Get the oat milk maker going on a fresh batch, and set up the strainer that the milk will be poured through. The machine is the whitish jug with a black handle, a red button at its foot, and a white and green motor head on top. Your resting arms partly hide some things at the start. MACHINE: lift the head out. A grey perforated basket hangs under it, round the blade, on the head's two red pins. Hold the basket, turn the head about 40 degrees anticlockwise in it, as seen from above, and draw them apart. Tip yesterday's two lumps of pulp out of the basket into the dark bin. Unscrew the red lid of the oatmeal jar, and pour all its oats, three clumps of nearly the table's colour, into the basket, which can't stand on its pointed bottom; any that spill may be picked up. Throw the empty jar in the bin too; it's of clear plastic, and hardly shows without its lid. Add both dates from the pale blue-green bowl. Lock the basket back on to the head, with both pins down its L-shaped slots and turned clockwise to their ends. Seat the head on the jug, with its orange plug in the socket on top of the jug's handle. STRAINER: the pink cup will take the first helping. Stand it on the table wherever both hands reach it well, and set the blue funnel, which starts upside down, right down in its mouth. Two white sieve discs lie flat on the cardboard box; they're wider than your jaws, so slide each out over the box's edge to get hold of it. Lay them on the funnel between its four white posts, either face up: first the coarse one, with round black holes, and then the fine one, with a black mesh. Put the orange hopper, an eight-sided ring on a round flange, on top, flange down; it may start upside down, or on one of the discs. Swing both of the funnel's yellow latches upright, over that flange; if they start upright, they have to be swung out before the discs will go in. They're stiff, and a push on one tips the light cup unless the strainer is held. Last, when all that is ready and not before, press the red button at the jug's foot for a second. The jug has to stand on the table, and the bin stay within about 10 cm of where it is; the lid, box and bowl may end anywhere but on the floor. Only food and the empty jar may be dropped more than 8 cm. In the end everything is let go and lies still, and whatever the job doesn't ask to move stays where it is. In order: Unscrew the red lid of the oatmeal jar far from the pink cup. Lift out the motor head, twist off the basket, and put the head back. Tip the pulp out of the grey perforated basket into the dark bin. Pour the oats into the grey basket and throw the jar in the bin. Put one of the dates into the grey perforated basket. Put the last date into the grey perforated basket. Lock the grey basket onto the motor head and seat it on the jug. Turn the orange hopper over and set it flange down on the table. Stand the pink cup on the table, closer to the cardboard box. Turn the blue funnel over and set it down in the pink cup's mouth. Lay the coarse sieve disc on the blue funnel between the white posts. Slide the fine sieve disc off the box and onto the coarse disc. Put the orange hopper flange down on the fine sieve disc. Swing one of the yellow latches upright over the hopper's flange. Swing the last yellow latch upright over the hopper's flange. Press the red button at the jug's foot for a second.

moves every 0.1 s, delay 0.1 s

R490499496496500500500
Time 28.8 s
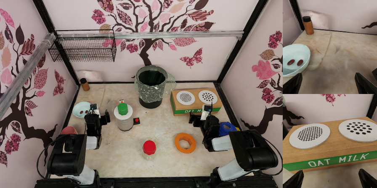C550 R584703382499531595600509499092 L434702380488534593599500512092

R480498493491499501500
R469494488487499501500
R465489487484500502500
R471494486482503501500
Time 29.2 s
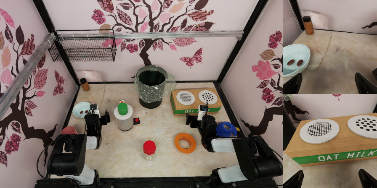C550 R576702379494538592600509503092 L434702380488534593599500512092

R474501481478504500500
R475506477476505500500
R477505476477505499500
R476499474478505499500
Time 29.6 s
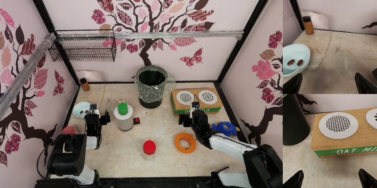C550 R563699376491554584599511504092 L434702380488534593599500512092

R477496472479505499500
R477493472480505499500
R477492471480506499500
R478494470479506498500
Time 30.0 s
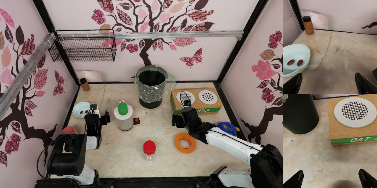C550 R551696370489568572599512504092 L434702380488534593599500512092

R477496468479505497500
R478497466479505496500
R479495466479505495500
R478494466479505495500
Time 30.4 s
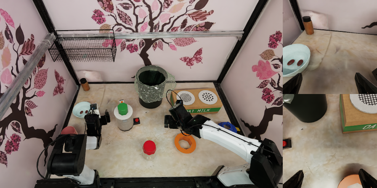C550 R540693362488580559599513502092 L434702380488534593599500512092

R488496474484505496500
R488497471484505497500
R485497468483505496500
R476493466481504497500
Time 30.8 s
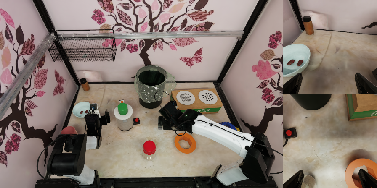C550 R532691355491588546599511498092 L434702380488534593599500512092

R481494472485503498500
R485496470484503497500
R485497466483503495500
R477494464481503495500
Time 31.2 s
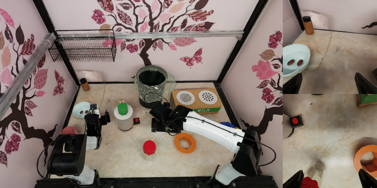C550 R523688349491594534599510496092 L434702380488534593599500512092

R482496469485502496500
R486498468484503495500
R489499467484504494500
R486499468485503495500
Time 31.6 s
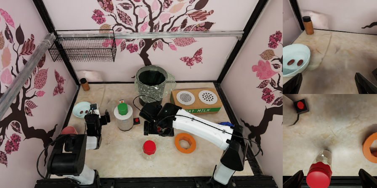C550 R514687341492598521599509495092 L434702380488534593599500512092

R488500469486503495500
R495500474488503495500
R497499479490503495500
R498500482491502495500
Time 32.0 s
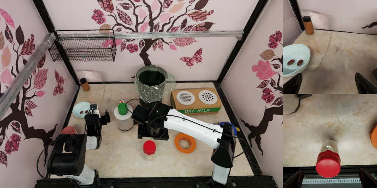C550 R507687335493599510599508493092 L434702380488534593599500512092

R499500484492502495500
R500501485493501495500
R500501486494501495500
R500500487494501495500
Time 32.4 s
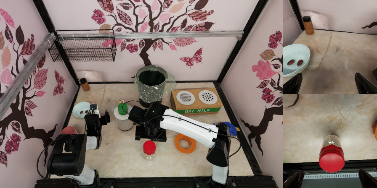C550 R505687332494600504599506492092 L434702380488534593599500512092

R499500487494501496500
R501500489495501496500
R504500491496501496500
R505500493497501496500
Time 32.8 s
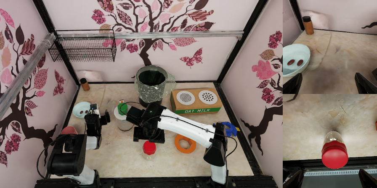C550 R503687329494600501600506492092 L434702380488534593599500512092

R506500494498501496500
R505500495498501496500
R505500495498501496500
R505501496498501496500
